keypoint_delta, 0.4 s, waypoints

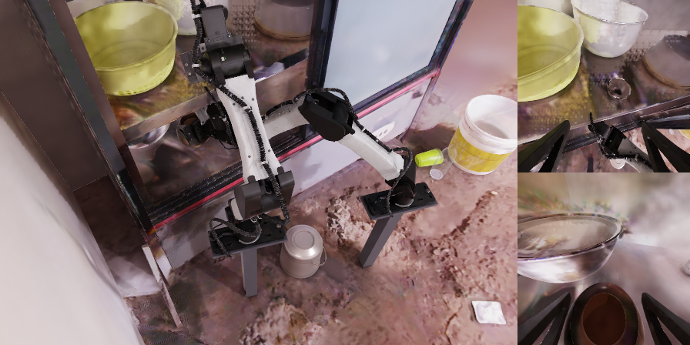R -219 882 858, -75 26 60, 62 -1 78, 94. L -108 568 750, -18 56 81, 94 -15 31, 94. Camera 1423, 0 81 59, 100 0 0

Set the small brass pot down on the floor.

R502502499499502496497501498 L501491495498489507498489508
